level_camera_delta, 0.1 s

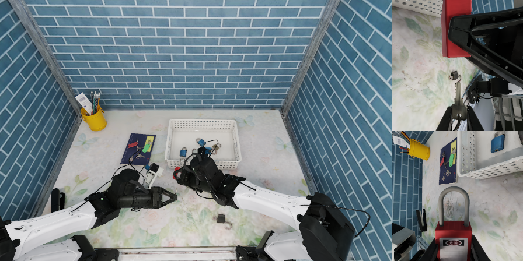R -51 711 381, -64 59 50, 67 74 -1, 38. L -73 726 301, 87 44 20, 48 -83 -27, 18. Camera 868, 1 77 64, 100 -1 0

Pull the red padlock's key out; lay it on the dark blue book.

R499501498500498500462 L499502501500499501495
